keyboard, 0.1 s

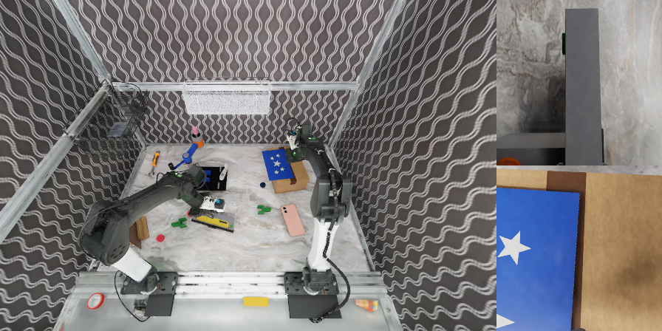R 218 742 630, -11 87 49, 98 1 22, 0. L -146 771 342, 48 86 -14, -24 -3 -97, 18. Camera 883, 0 79 62, 100 -1 0

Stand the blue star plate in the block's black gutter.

R> d1 L> x13
